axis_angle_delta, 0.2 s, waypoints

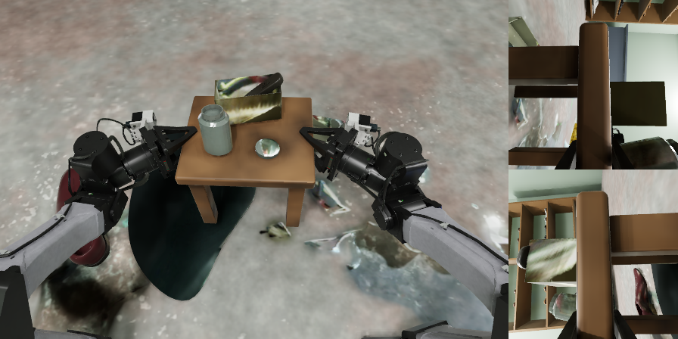R 388 -112 266, 63 78 -4, -7 0 -100, 26. L 403 122 261, 52 -85 -4, 6 -1 100, 26. Camera 9 -11 803, 50 1 -87, -2 -100 -2

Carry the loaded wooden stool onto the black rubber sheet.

right position: 0.8 4.0 0.7; rotation: -0.19 -0.96 0.22 3.6; gripper: 0.0
left position: -0.2 4.1 1.6; rotation: -0.22 -0.96 0.17 3.1; gripper: 0.0
